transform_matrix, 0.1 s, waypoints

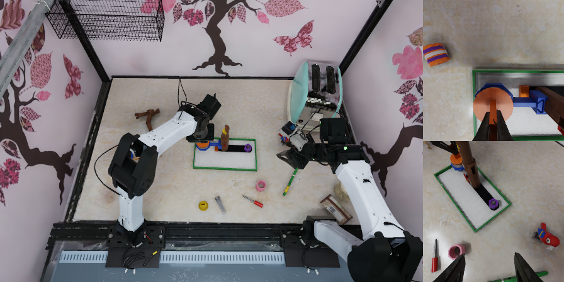R 258 -213 178, 43 51 -75, 76 -65 0, 56. L 361 77 85, 27 -4 -96, -4 -100 3, 7. Camera -120 42 918, 49 0 -87, 0 -100 0
right matrix: 0.484 0.763 0.429 0.258 0.569 -0.647 0.508 -0.213 0.665 -0.001 -0.747 0.178; gripper: 0.056
left matrix: 0.961 -0.035 0.275 0.361 -0.026 -0.999 -0.039 0.077 0.276 0.031 -0.961 0.085; gripper: 0.007

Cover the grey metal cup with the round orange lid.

right matrix: 0.483 0.763 0.429 0.258 0.569 -0.646 0.509 -0.213 0.666 -0.001 -0.746 0.178; gripper: 0.057
left matrix: 0.963 -0.039 0.265 0.360 -0.031 -0.999 -0.034 0.076 0.267 0.024 -0.964 0.080; gripper: 0.000
